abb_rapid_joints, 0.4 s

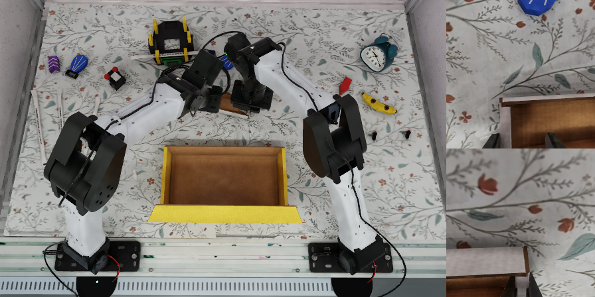R joints 31 138 116 -71 -3 43, 386 -65 17, -6 2 -100, -21 -98 0, 8. L joints -34 118 82 -28 -5 -20, 409 49 47, 43 -17 -89, -24 -97 7, 36. Camera -6 11 867, 31 -1 -95, 1 -100 1
T_ROB_R: MoveAbsJ [30.5,137.9,116.3,-71.3,-3.4,42.7], vmax, fine, tool0;
T_ROB_R: g_MoveTo 8.1;
T_ROB_L: MoveAbsJ [-33.9,117.7,82.0,-28.4,-5.4,-19.9], vmax, fine, tool0;
T_ROB_L: g_MoveTo 35.8;

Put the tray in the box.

T_ROB_R: MoveAbsJ [30.5,138.1,116.6,-72.7,-2.5,42.7], vmax, fine, tool0;
T_ROB_R: g_MoveTo 1.1;
T_ROB_L: MoveAbsJ [-33.9,116.3,82.0,-26.4,-7.3,-20.3], vmax, fine, tool0;
T_ROB_L: g_MoveTo 35.7;
